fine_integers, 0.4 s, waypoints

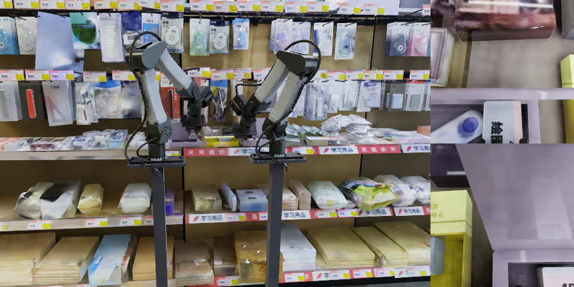R 244 -141 26, 74 -2 -67, -3 -100 0, 20. L 246 84 55, 62 3 -78, 5 -100 0, 24. Camera -1194 157 329, 97 -12 -22, -12 -99 0
24386,-14111,2624,28639,-472,12673,2032,24580,8425,5542,-29487,-663,-10291,2356

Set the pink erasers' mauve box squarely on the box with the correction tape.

24386,-14111,2624,28646,-453,12664,1974,24663,8473,4370,-29553,-811,-9885,1765
